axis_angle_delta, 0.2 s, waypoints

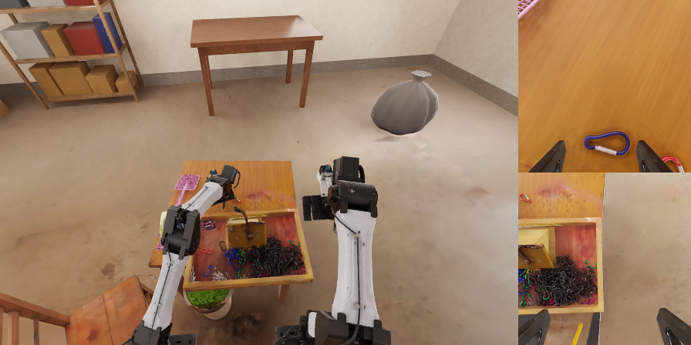R 273 -278 302, 48 0 -88, -2 -100 -1, 95. L 568 78 18, 48 23 -85, 38 -93 -3, 64. Camera -114 -64 876, 70 -4 -72, -7 -100 0

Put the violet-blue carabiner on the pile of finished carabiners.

right position: 0.0 0.0 0.0
left position: 0.2 -0.2 -1.0; gripper: 6.4
